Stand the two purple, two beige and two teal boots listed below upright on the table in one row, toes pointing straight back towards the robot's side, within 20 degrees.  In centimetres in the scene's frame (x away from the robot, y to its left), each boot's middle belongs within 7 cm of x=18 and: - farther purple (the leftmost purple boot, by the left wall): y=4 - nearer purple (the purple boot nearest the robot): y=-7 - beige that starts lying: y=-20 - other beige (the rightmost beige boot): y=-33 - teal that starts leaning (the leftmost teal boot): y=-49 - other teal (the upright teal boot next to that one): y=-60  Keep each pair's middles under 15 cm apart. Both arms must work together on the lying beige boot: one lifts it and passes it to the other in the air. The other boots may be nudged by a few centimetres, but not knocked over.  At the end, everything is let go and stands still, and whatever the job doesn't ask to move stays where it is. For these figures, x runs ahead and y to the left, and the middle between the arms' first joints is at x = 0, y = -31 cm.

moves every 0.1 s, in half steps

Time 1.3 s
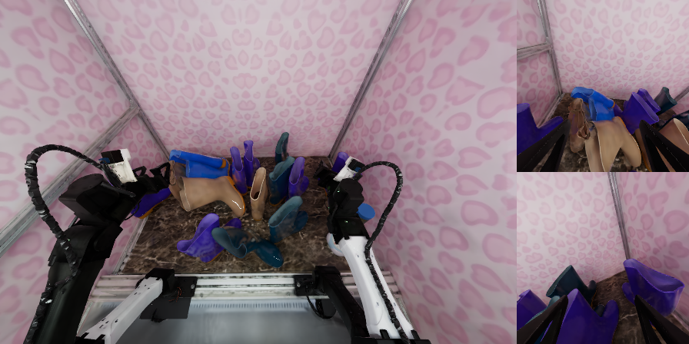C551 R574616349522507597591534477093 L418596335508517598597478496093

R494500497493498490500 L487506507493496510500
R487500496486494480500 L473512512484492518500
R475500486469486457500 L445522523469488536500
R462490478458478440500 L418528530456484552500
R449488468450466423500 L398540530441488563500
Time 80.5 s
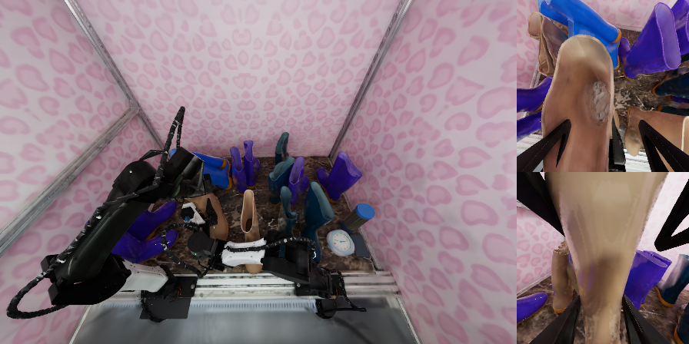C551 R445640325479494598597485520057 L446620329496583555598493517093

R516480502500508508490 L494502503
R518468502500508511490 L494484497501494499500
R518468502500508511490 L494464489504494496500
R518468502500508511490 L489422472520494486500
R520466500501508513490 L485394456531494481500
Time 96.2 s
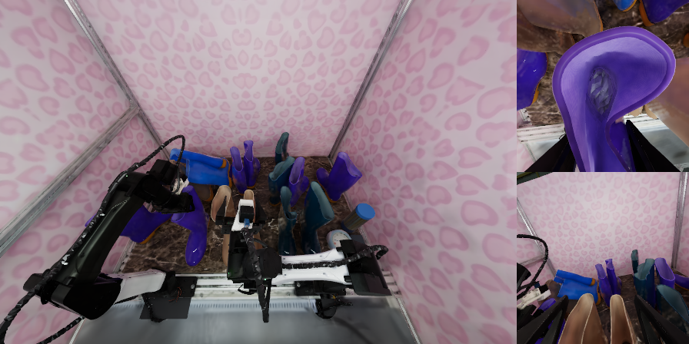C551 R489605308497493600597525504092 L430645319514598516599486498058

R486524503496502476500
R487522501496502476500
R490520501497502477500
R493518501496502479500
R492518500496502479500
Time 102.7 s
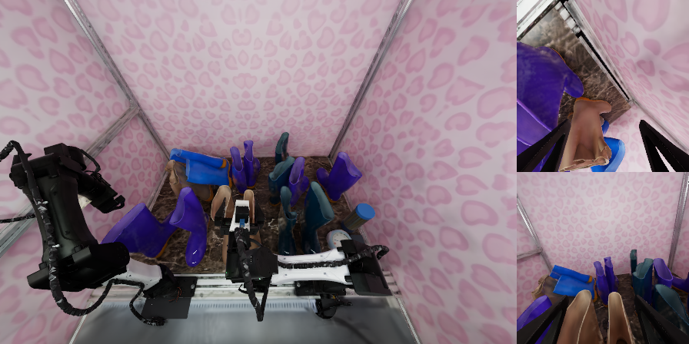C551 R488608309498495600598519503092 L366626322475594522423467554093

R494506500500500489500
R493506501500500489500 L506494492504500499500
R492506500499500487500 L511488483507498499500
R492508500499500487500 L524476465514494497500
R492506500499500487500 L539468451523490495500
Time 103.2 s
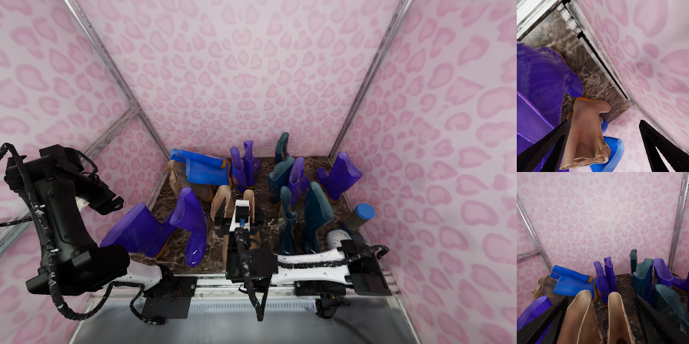C551 R488608309498495600598519503092 L367624319473593524421465551093

R494506500500500489500 L552468441527490493500
R494504500499500490500 L559474437526492492500
R494504500499500490500 L560492438520494492500
R494504500500500489500 L560508441516496490500
R496504499500500492500 L553536448503500489500
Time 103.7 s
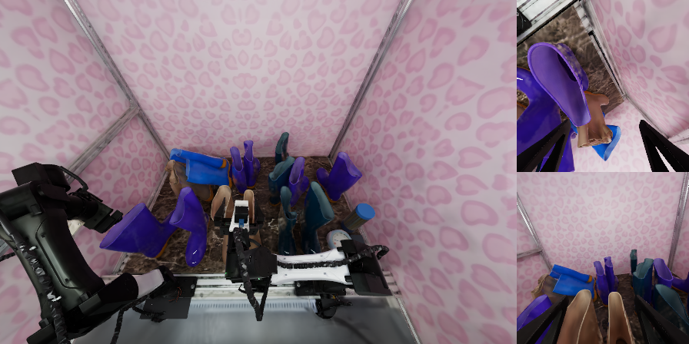C551 R488608309498495600598518503092 L377621305472590534418460540093

R497502500500500492500 L544550457496502487500
R494504500500500489500 L529570475483504483500
R494506500500500489500 L516582490475504480500
R494506500500500489500 L507588499468504478500
R492506500500500489500 L506590500465504478500
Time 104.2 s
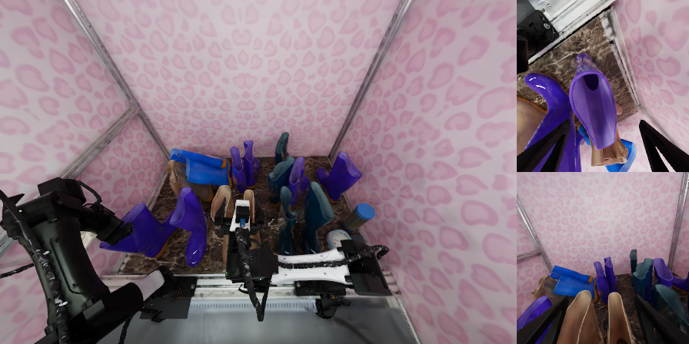C551 R488608309498495600598519503092 L381635299483596520414475545093

R492506500499500487500 L504584501463504480500
R492508500499500487500 L504580501465502481500
R492508500499500487500 L504558499473502487500
R494506500500500489500 L504544499482502490500
R494504500500500489500 L504524499489502494460
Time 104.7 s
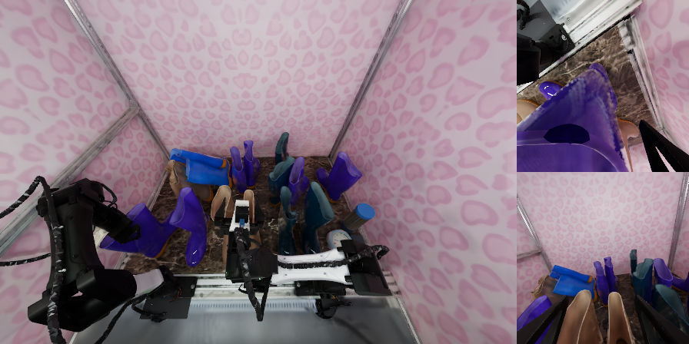C551 R488608309498495600598519503092 L381647299493600501413494548084

R494506500500500489500 L506514500494502497460
R493506499500500489500 L506510500496502499460
R492506500500500489500 L506508503499502499460
R492508500500500489500 L500508506500504500460
R492508500499500487500 L499508507501502501460
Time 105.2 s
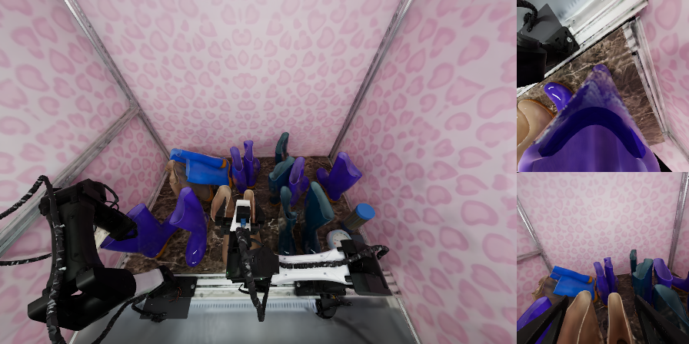C551 R489607309498495600598520503092 L382648298495600498413497548049

R489510500499500487500 L499508507501502501460
R490510501499500487500 L499508507
R492508500499500487500 L497496506506508506490
R492506500500500489500 L496484504511512511490
R494506500500500489500 L494466503517522520490
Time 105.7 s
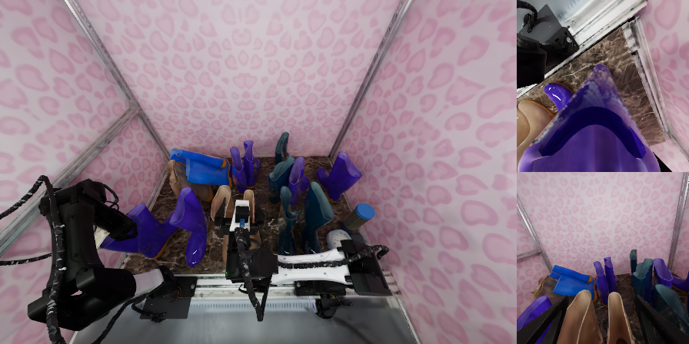C551 R488608309498495600598519503092 L382648298494600499413496550048

R494506500500500489500 L490448504522532529490
R492508500500500489500 L490444507522534529490
R492508500499500487500 L490446515521532524490
R492508500499500487500 L491458520518524519490
R492508500499500487500 L494470520515516513490
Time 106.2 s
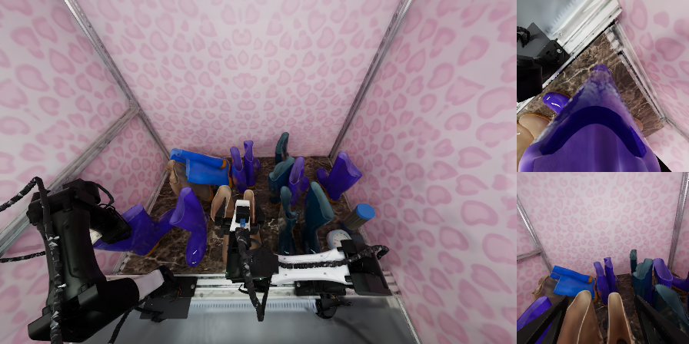C551 R488608309498495600598519503092 L380642296484599505422484561048

R492506500500500489500 L497476517513512510490
R494506500500500489500 L498476518514510509490
R494506500500500492500 L498476518515508510490
R494506500499500490500 L498476518515506507490
R494506500499500490500 L498476518515506507490
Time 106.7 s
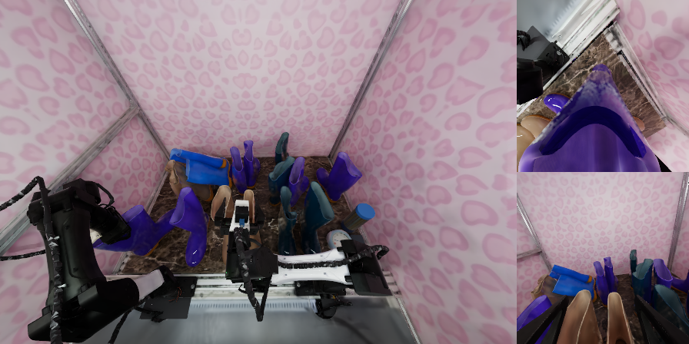C551 R488608309498495600598518503092 L380642296484599505423484562048

R494506500500500492500 L498476518517506509490
R494504500499500493500 L498476518517506509490
R497502500500500494500 L498476518517506509490
R496502499499500493500 L498476518515506507490
R497502500500500494500 L498476518515506507490
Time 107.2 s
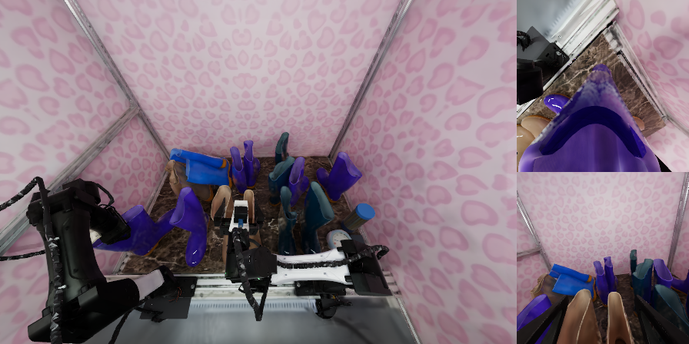C551 R488608309498495600599517503092 L380642296483598505424484563048

R497502500500500494500 L497478520515504507490
L498480518514504506490
R497502500500500494500 L498482518514504506490
R497502500499500493500 L498482518514504506490
R497502500499500493500 L498482518514504506490
R497502500500500494500 L498482518514504506490
L498482518514504506490
